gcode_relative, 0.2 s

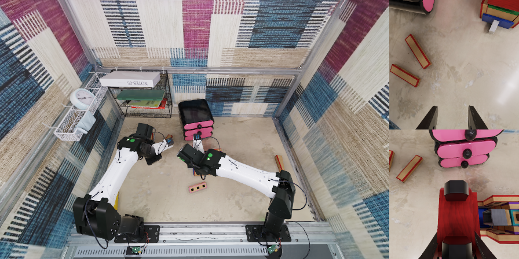R 300 27 201, 68 6 -73, 9 -100 0, 35. L 316 223 182, 36 -21 -91, -86 -46 -23, 34. Camera -105 47 911, 63 -1 -78, -1 -100 1

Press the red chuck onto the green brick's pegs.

T1 G91 G1 X0.5 Y-0.2 Z-1.8 A0.0 B0.0 C0.0 S0.0
T2 G91 G1 X0.0 Y0.0 Z0.0 A0.0 B0.0 C0.0 S34.7
